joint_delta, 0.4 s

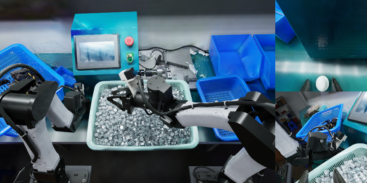R joints 48 97 46 40 -25 21, 260 104 236, 26 95 -16, 85 -31 -42, 34. L joints -5 114 23 52 -6 -5, 371 285 13, 78 4 -62, 5 -100 -1, 31. Camera -73 -1 779, 54 2 -84, 1 -100 -2

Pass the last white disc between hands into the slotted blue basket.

R500500500500500500501 L499506507494503499486
